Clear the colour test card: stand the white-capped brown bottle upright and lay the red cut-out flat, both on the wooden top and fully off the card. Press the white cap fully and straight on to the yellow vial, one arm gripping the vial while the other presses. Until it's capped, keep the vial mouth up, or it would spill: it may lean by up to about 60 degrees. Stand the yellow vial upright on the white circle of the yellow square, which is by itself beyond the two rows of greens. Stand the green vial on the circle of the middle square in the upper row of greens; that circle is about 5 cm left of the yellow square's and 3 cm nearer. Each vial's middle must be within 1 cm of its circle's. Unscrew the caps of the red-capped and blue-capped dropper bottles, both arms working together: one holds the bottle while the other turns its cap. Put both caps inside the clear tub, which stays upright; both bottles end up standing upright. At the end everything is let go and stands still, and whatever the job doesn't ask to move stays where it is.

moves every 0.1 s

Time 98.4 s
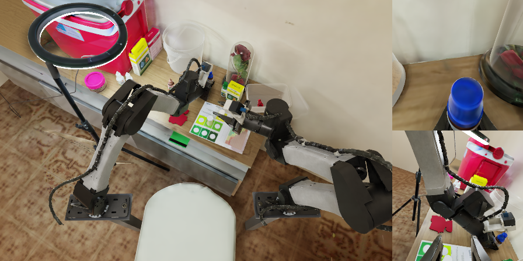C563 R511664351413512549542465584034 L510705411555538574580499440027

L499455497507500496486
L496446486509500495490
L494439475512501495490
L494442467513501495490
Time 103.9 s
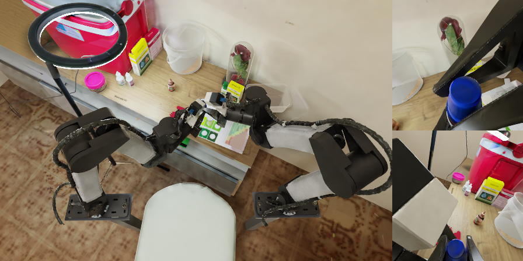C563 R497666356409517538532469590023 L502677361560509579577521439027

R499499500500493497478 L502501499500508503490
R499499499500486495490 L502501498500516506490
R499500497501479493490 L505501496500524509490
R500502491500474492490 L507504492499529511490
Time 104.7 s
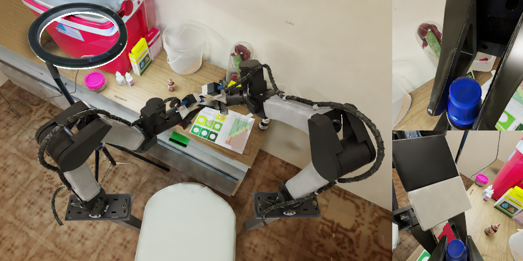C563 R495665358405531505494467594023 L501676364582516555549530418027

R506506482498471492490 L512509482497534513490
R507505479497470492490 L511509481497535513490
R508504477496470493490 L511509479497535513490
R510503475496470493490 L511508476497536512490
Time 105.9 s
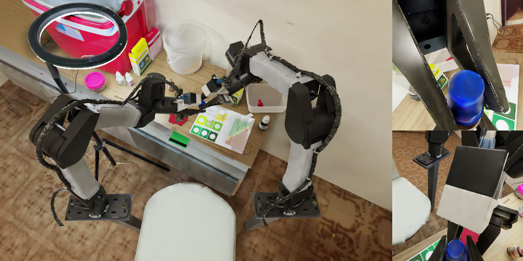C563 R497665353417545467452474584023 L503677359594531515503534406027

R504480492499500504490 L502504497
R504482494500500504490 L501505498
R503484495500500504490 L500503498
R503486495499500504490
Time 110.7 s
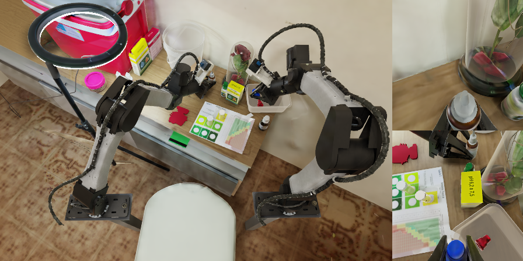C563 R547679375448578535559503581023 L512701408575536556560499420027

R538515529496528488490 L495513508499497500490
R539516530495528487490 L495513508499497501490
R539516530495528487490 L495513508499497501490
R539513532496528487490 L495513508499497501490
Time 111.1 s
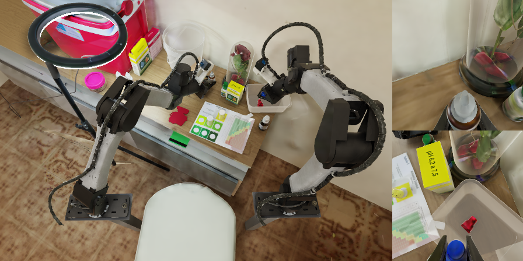C563 R556686379465586536576504564023 L512702409574536556561499421027

R539514532496527487490 L495512507499498501522
R539517532495527487490 L496509504500498500522
R533525527494522488490 L499503502500499500517
R527531522492518490490
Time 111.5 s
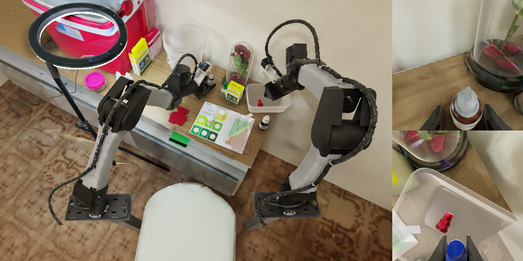C563 R564694384480592533588502547023 L510705410573538557563498422048

R520528516494512492490 L494487493
R515521515496508494490 L486476486501499499500
R511513513498505495490 L480470481
R509508514500503496490 L478455479503499499500
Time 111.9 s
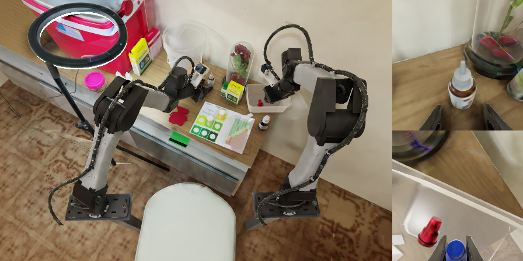C563 R566702384485596525591504541023 L506705406571540557563497423048

R508506513500503496490 L478447479504500498500
R508505511501502496490 L483454480504500498500
R508502512502502496514 L484458476503502499500
R508500511502502497512 L483464471502503499500
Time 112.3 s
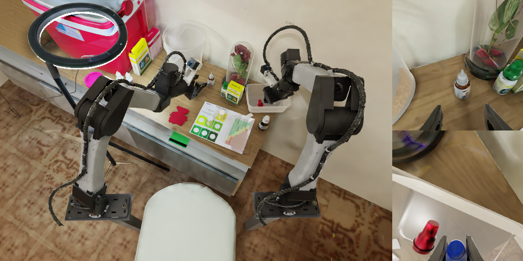C563 R567704385485596524591504541028 L500693401571538559565498424048

R508499511502502497511 L487474476501503500500
R507499511502502497500 L493480485501503500500
R507499511502502497500 L499487492501503500500
R506499511503502497500 L500494492500503500500
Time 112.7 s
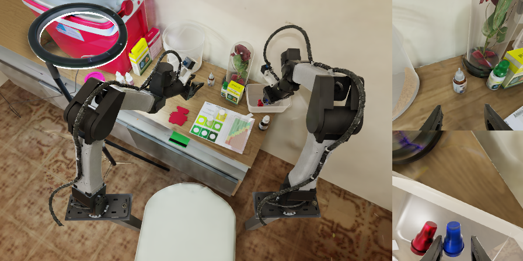C563 R567704385486596524591504541034 L498689398572537559565498424048

R506499509502502497500 L500493492501503500500
R505484507506501497500 L500493492501503500500
R503469506510501498500 L499492493
R502460504512501499500 L499491496
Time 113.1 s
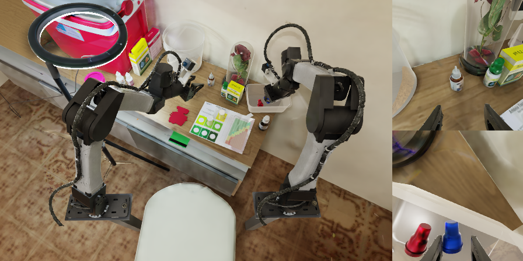C563 R568702387488596527592500540034 L498688397573537558563498422048

R501451497510500500500 L500493499
R501454490506500500500
R501464483 L500503500
R500471483 L499503500
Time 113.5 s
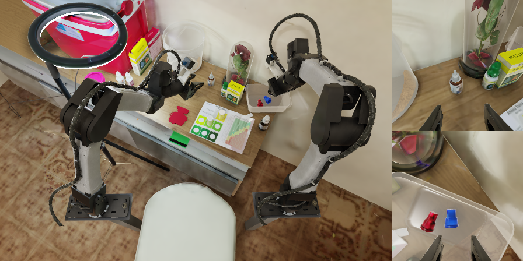C563 R569690386489594533592497539034 L498686397573536558562499422048

R500476482498500500500 L499503500
R500478483497500500500 L500503500
R500481484497500500500 L500503500
R500483486497500500500 L500502500
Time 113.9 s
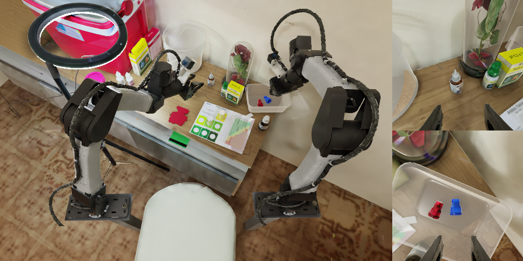C563 R569686382489595530592499539034 L497686397573536558562499422048

R500484486497500500500 L500502500
R500483487 L500502500
R500483487498500500500 L500502500
R501484488 L500502500
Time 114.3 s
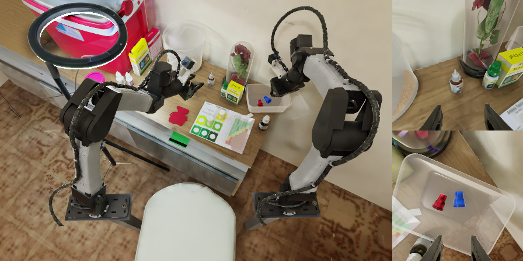C563 R569685380489596525592501539034 L497686397573536558562499422048

R500485492 L500502500
R500488493 L500502500
R500488495 L500502500
R500488496 L500502500
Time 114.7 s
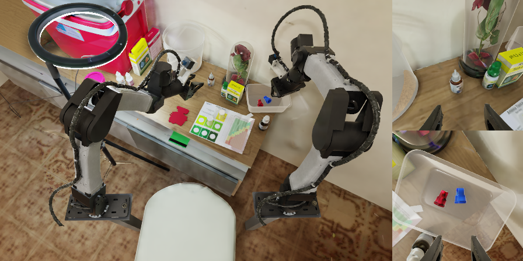C563 R569684378489596524592501539034 L497686397573536558562499422048

R500488497
R500488497 L500502500
R500490498
R500494499
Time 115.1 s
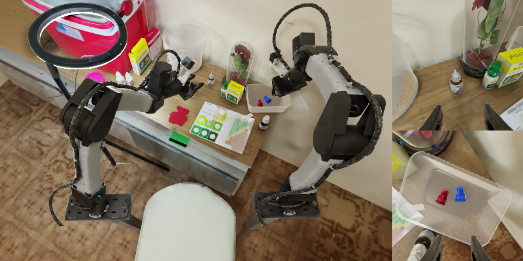C563 R569681378489596526592500539034 L497686397573536558562499422048

L500502500
hold
hold
hold
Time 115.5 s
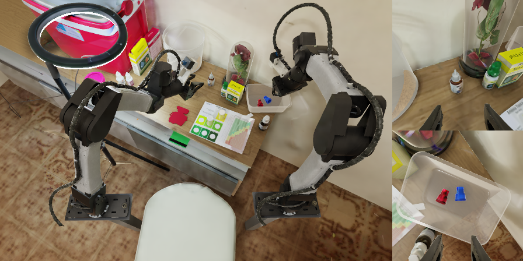C563 R569681378489596526592500539034 L497686397573536558562499422048

hold
hold
hold
hold
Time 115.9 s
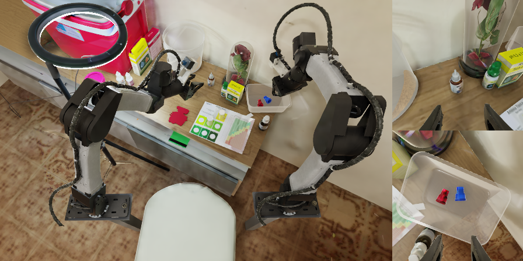C563 R569681378489596526592500539034 L497686397573536558562499422048

hold
hold
hold
hold
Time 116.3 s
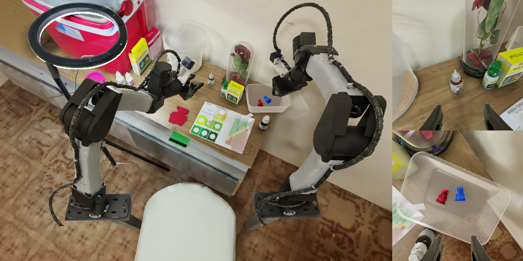C563 R569681378489596526592500539034 L497686397573536558562499422048

done
